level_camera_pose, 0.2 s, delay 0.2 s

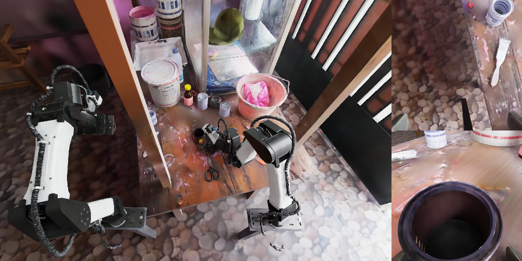R 26 810 493, -76 35 54, 58 1 81, 85. L -359 580 406, -2 89 46, 100 2 0, 93. Camera 826, -1 83 56, 100 1 0
R506703373424535554558501581085 L410645351498589546600502500093

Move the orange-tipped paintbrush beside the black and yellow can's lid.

R517692367425536556559499581049 L410645351498589546600502500094
